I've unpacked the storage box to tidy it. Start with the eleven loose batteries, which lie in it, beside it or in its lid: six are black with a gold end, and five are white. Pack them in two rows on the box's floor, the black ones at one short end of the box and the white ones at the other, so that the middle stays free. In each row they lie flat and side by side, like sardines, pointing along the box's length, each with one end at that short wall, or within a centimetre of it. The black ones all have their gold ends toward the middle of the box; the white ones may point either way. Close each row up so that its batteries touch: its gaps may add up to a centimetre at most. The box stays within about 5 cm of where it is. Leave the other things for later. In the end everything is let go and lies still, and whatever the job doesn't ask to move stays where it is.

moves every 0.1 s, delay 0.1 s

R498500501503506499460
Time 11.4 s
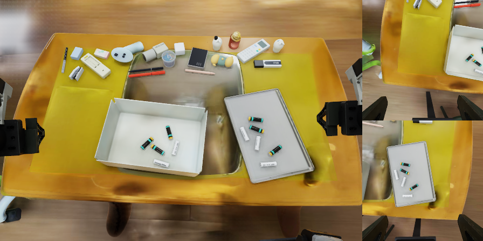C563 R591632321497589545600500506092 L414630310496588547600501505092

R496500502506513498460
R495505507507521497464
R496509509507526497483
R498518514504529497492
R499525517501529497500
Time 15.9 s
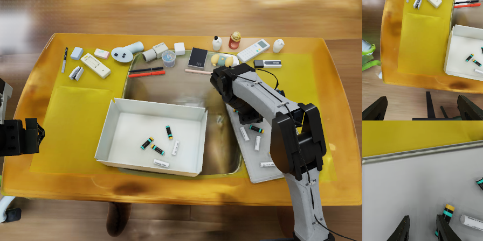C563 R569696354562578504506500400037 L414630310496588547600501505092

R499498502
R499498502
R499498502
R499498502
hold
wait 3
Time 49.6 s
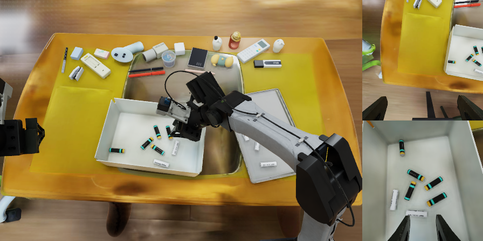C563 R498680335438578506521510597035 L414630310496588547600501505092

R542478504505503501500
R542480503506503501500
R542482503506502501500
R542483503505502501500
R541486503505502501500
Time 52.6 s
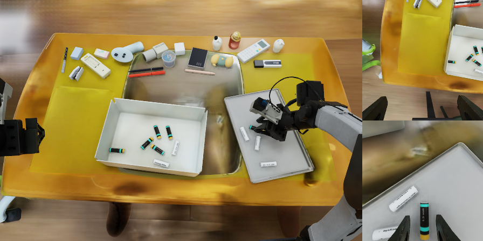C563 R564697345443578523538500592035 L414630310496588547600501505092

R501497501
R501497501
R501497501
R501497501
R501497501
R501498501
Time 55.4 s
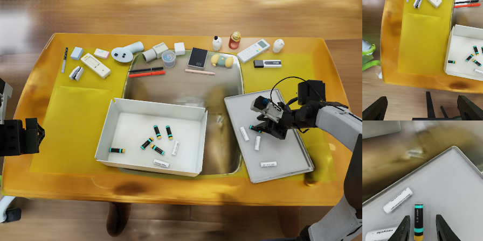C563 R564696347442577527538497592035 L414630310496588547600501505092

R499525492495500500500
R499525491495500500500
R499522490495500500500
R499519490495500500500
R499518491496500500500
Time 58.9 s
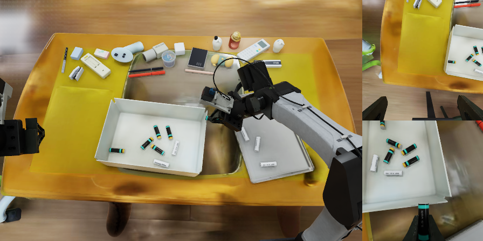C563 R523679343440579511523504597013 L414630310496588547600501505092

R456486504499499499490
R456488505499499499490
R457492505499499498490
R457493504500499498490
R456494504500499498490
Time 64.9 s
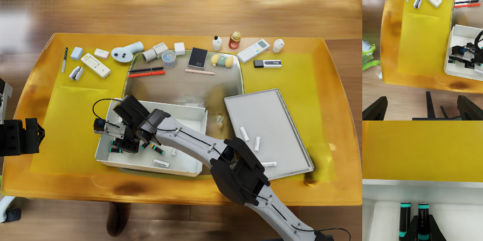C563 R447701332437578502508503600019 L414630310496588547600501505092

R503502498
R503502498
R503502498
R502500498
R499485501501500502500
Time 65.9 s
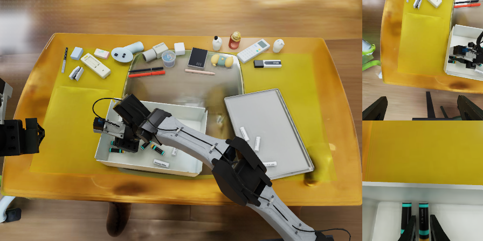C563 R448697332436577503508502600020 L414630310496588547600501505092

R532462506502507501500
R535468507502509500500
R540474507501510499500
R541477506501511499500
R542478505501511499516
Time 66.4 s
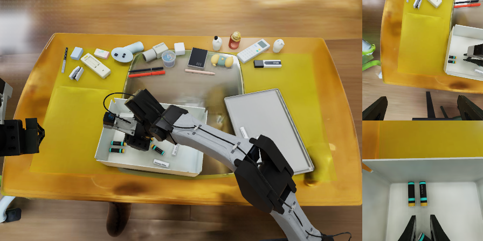C563 R460689331438578508514501599020 L414630310496588547600501505092

R543478504501511499516
R543479504501511498508
R543480504501512498500
R544482504500512498500 L502500500
R545484503500512498500 L503501501
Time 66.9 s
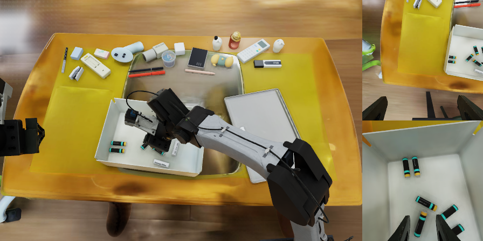C563 R476683330443580515526500597035 L414630310496588547600501505092

R545485503499513498500 L508502501502499501460
R545487501499513497500 L512504502503498501460
R546488500499513497500 L515508503503496501464
R546489500498513496500 L516511504502495501483
R547489500498513496500 L517516506501494501492
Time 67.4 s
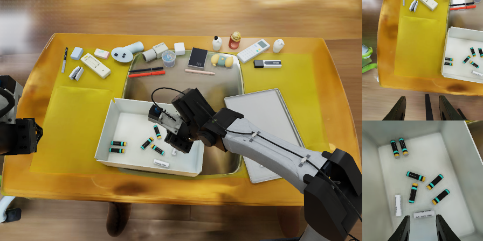C563 R493679329448583522539500592035 L418632312497587550600502503041

R546489500498514497500 L518519507500493500500
R545490499499513497500 L519523509499492500500
R544491499498513497500 L520526511499491501500
R544492499498513497500 L521529512498491501500
R544492499498513497500 L520531513497491501500
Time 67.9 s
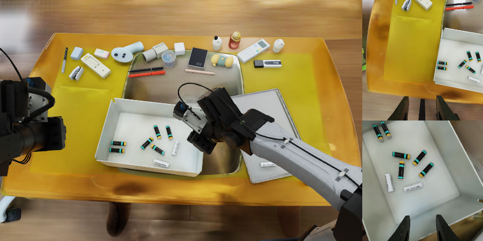C563 R511676328456586527552500585035 L429640317495586550600502506037

R544492499498513496500 L521532514497490501500
R544492499498513496500 L523532513498490501500
R545493498498513497500 L524531513499490501500
R546494498498513497500 L523530512499490502500
R545494497498512497500 L523530512499490502500
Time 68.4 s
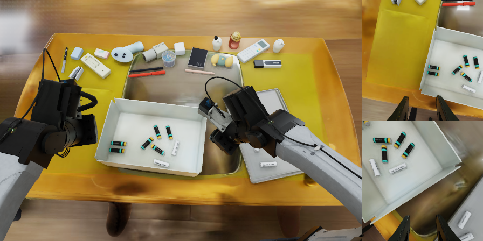C563 R527673327464588530565500576035 L440652323493587548599502512037

R545494497498512496500 L523531513500491502500
R545494496497511496500 L523531513500491502500
R545494496497511497500 L523531511500491502500
R544494496498510497500 L524530512500491502500
R543494496498509497500 L524529513501491501500
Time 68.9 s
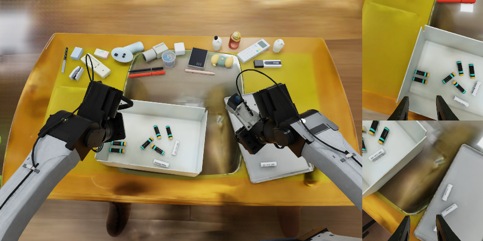C563 R545671327472591532576501565035 L452663329489588547598502518037

R541491497498508498500 L526526515502491501500
R540489498499508499500 L527522517503492500500
R540487498500507499500 L528520519504492500500
R539485499500506500500 L530517521506493499500
R538484499500506499500 L529517520506493499500
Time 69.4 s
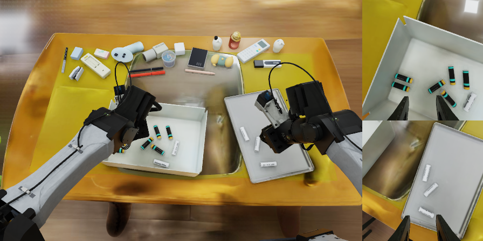C563 R563669325480593532585500553035 L464675335486588546597502524037

R537483501501505499500 L528520518505494499500
R537483503501505499500 L527522517505494499500
R536485504501504499500 L526521516505495499500
R531489504500503499500 L523518514505495499500
R522491504500501500500 L517511511505496500500
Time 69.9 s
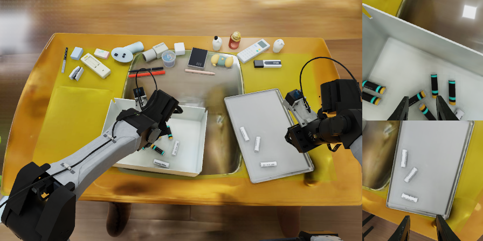C563 R581667324488595530591499542035 L476687341486586549596500529037

R515494504499500501500 L511510508504496500500
R511496504499500501500 L508509506504497500500
R509496504 L506510505503498501500
R508495503500500501500 L504511503502498502500
R507496503499500501500 L503513501
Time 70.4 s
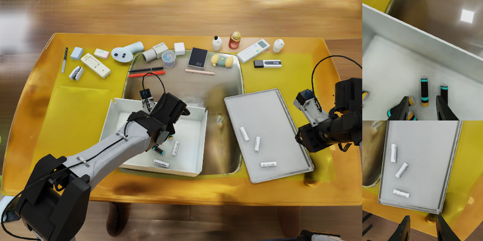C563 R586667323489595528592499540035 L479690343486585551595497530037

R506496503 L502513500
R506496504499501502500 L502513499
R507495504 L501514498
R505495504 L500515497
R503494505 L498513497499499503500
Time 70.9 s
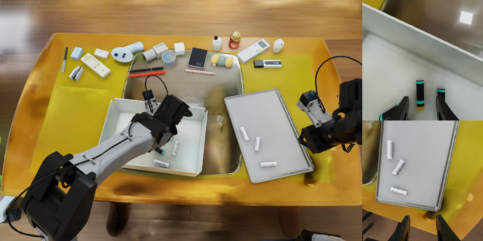C563 R588668322490596526592499538035 L481692344487585552595496531037

R501494505 L497511497499499503500
R501494505 L497509497
R501494505 L497509497
R501494505 L497509497
R501495505 L498508498
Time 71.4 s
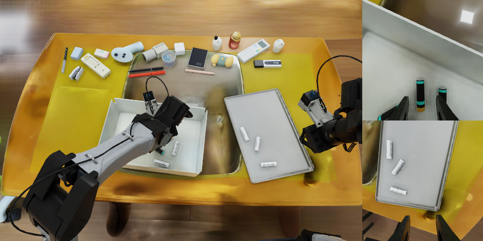C563 R589667323489596526592500538035 L481694343486585551595498531037

R500497503 L499504499
hold
hold
hold
hold
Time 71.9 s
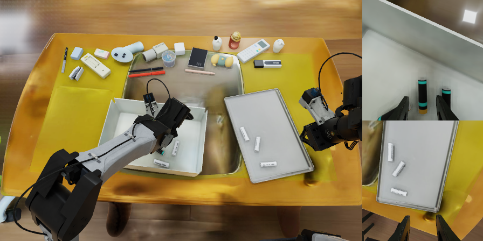C563 R588667324488596527592501539035 L480695343484585551595499532037

L500506500
L500511500
L500514499
L499513498
L500508499
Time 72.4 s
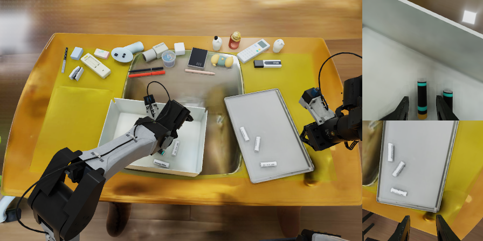C563 R588667324488596527592501539035 L480698343484584551595499532037

L500507500
L500508500
L500510499499501501500
L499509499
L500506499
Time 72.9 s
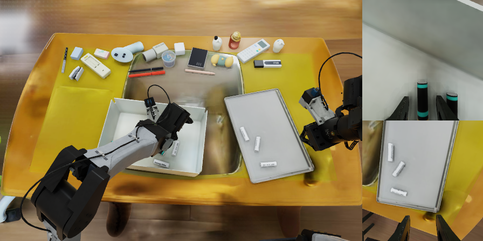C563 R588667324488596527592501539035 L480701343484584551595499532037

L500504499
L500504498
L500504498
L500503498
L500503498
L500503498
L500503498
L500503498
L500503498
L500503498
L500503498
L500503499
L500503499
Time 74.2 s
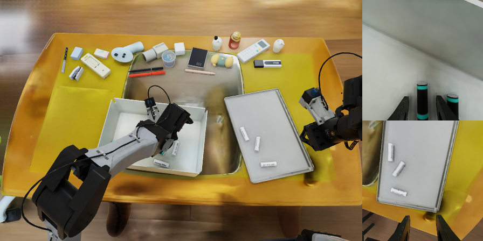C563 R588667324488596527592501539035 L480702343484584551595499531037

L500503499
L500502499
L500502499
L500502499
L500502499
L500502499
L500500499
L500498499
L500498499
L500498500
L500498500
L500498500
L501497500
L501497500
L501497500
L501497500
L501497501
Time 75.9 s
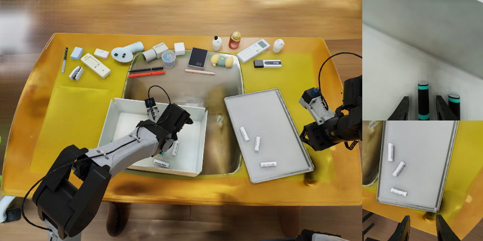C563 R588667324488596527592501539035 L480702343483584551595500531037

L502497501
L502497502
L502497502
L502497502
L502497502
L501497502
L501497502
L501497502
L501497502
L500497502
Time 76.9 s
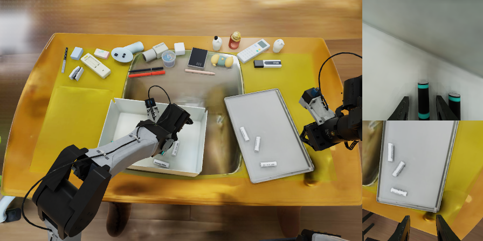C563 R588667324488596527592501539035 L480702343484585550595500531037

L500497502
L500497502
L500497502
L499497502
L499498502
L499498502
L499498502501499500469
L499498502501499500469
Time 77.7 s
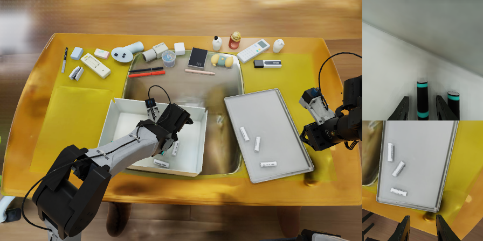C563 R588667324488596527592501539035 L480702342484585550595500531019

L499498502501499500488
L499498502501499500494
L500498501501499500494
L499498501501499500494
L501484503503499498490
L502470505506500497490
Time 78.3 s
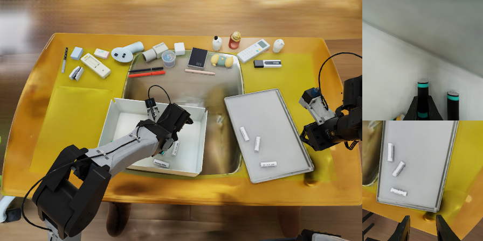C563 R588667324488596527592501539035 L480702342484585550595499531013

L501468508505492497490
L499467510505483497490
L491472512505476496490
L483482509504473497490
L476494505502471498490
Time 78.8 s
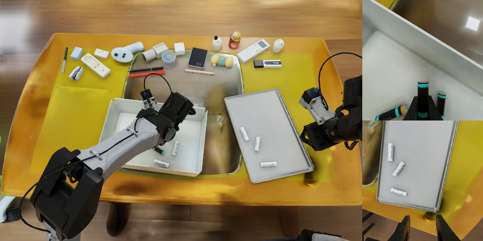C563 R588667324488596527592501539035 L480691345479584549589496545013

L474499504501470498490
L470501505501469498490
L469501505502469498490
L469504504503470498490
L468506503503470498490
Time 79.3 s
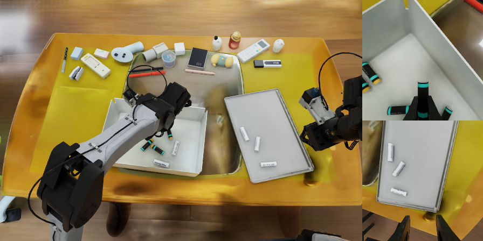C563 R588667324488596527592501539035 L471688344464585538568496573013

L469509501502471497490
L470511500502471497490
L472514497501471496490
L474516496501471496490
L475521492500473497490
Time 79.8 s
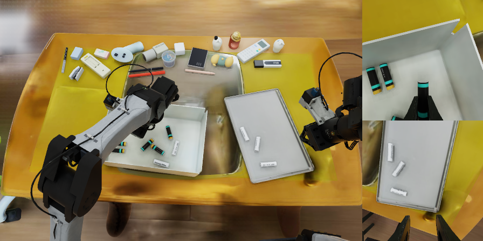C563 R588667324488596527592501539035 L460689343455586525538492592013

L478523490500476499490
L480523488499480500490
L485520489498486501490
L486521487495491502490
L486523486492495503490
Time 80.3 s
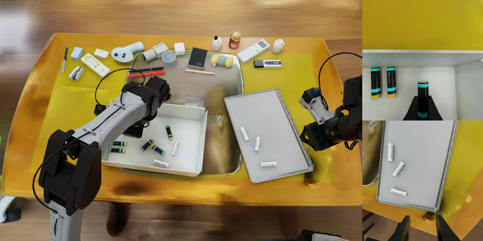C563 R588667324488596527592501539035 L455693342452586518514488598013

L486524485491497503490
L486523485491497503490
L488520486492498503490
L489519486492498503490
L489520485491498503490
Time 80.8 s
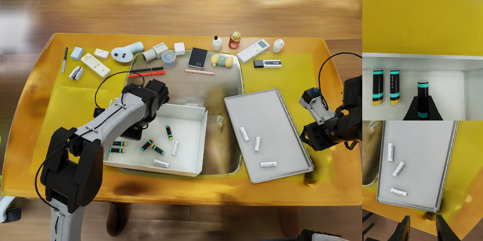C563 R588667324488596527592501539035 L453696341451586514511491599013

L488521484491498504490
L489519485491499503490
L489517487492499503490
L490514488493499502490
L490514489494499502490
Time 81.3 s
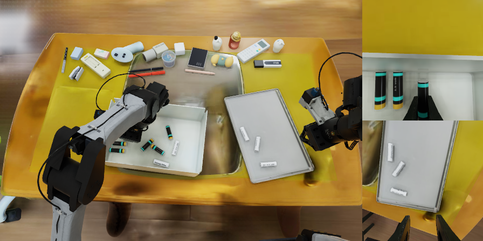C563 R588667324488596527592501539035 L453698340449586511511494599013

L491514489494499502490
L491513489494499502490
L493510492495499501490
L496506495497499501490
L498503497
